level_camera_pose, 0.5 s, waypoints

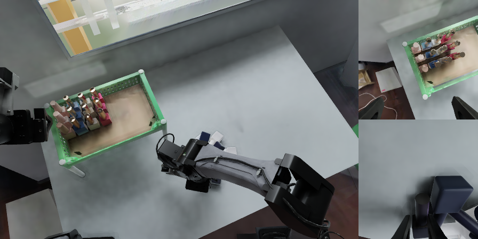R 75 851 165, 20 98 4, 19 -8 98, 24. L -338 557 229, 0 87 48, 100 -2 5, 92. Camera 878, 0 92 39, 100 0 0
R519713291520598504519492598024 L416639307500587548600498505092

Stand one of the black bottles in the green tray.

R519715292519598505520491597022
